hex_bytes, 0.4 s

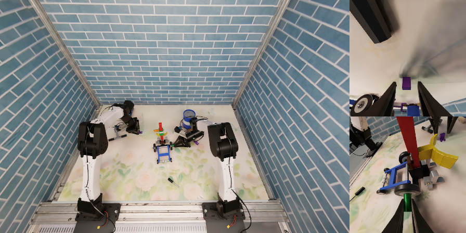R 13 768 400, -84 48 -27, -12 31 94, 15. L -254 778 513, 26 97 2, -8 0 100, 42. Camera 801, 1 77 64, 100 -1 0

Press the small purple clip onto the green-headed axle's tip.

800800800800800800DA78058007F78008008008B2
